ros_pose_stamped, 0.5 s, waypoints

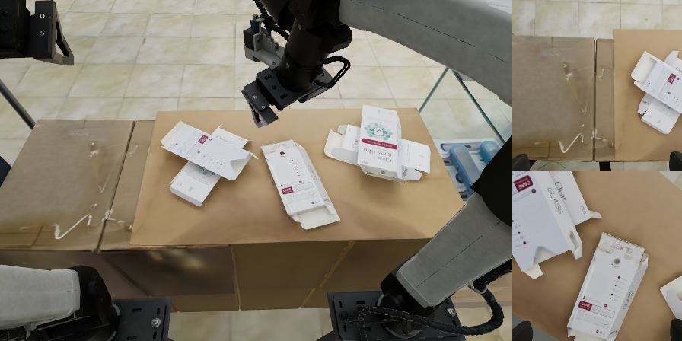R 308 -60 186, 25 15 -96, 58 -81 3, 94. L 273 284 313, 48 -1 -88, 2 -100 3, 94. Camera -82 4 550, 58 -3 -82, -4 -100 2
right_pose: {position: {x: 0.3083, y: -0.0599, z: 0.1862}, orientation: {x: -0.941, y: -0.306, z: -0.142, w: 0.031}}
right_gripper: {position: 0.0940}
left_pose: {position: {x: 0.2727, y: 0.2837, z: 0.3132}, orientation: {x: 0.969, y: 0.011, z: 0.248, w: 0.010}}
left_gripper: {position: 0.0940}

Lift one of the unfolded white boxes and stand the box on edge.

right_pose: {position: {x: 0.3299, y: 0.0629, z: 0.0981}, orientation: {x: -0.869, y: -0.487, z: -0.081, w: 0.039}}
